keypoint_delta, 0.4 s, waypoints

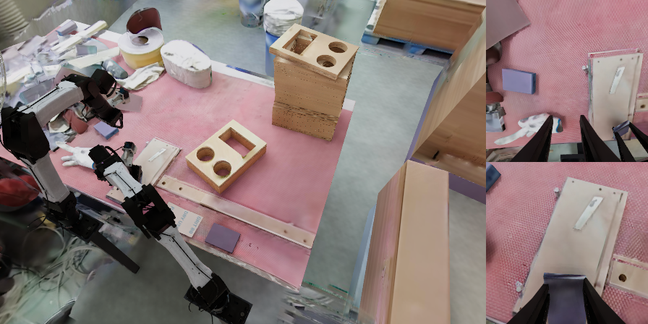R -426 968 594, 4 85 52, 99 3 -11, 44. L -508 878 770, 7 98 16, 85 2 -52, 40. Camera 1016, 0 83 56, 100 0 0

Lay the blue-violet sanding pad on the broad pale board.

R498534502510506492501501493 L502491495511498501505500508
